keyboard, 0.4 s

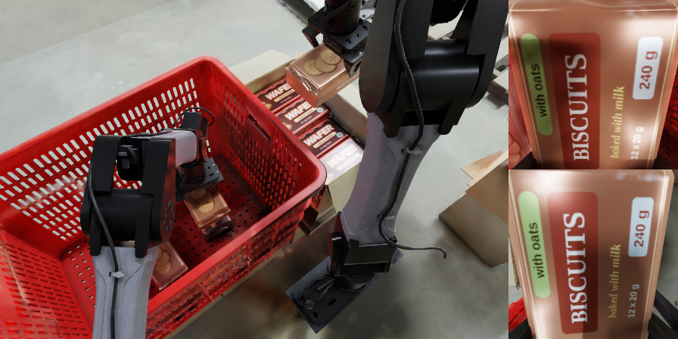R 161 444 502, 17 98 12, 63 -2 -78, 77. L -151 757 380, -7 99 12, 86 1 50, 76. Camera 911, 0 87 50, 100 0 0

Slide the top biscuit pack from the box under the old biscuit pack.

R> x5 L> f23 s1 x4
